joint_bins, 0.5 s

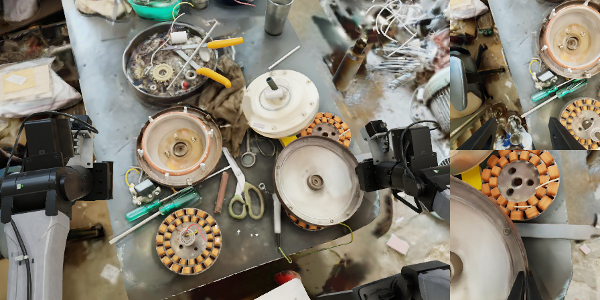R joints -6 69 38 -30 -9 0, 279 -308 83, 46 12 -88, -3 -99 -15, 3. L joints -7 93 92 -65 2 9, 378 262 226, 40 -8 -92, -27 -96 -4, 58. Camera 77 84 924, 37 -11 -92, -28 -96 0

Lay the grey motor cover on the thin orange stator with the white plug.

95 129 111 137 117 98 0 114 174 153 141 129 134 116
